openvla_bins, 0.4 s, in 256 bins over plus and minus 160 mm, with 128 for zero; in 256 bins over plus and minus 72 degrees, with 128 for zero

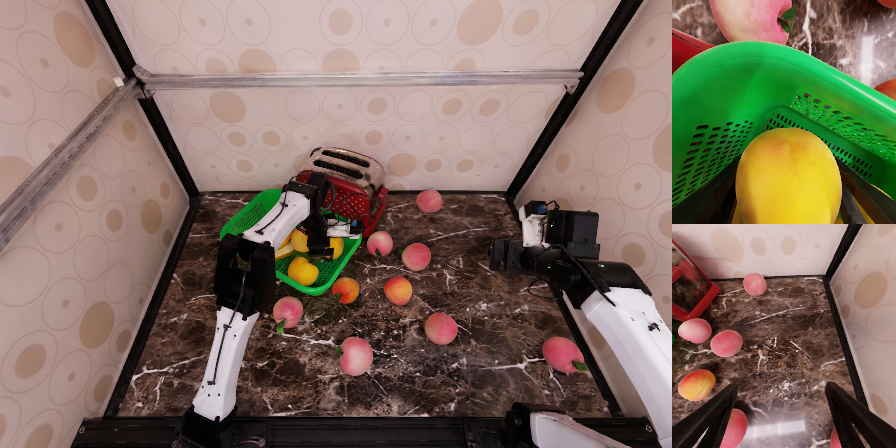R 399 65 692, 7 -6 100, 100 7 -7, 90. L -18 64 901, 33 55 77, -5 82 -56, 81. Camera 800, 0 -64 -77

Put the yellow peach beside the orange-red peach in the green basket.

128 128 128 128 128 128 255 128 128 128 128 128 128 215
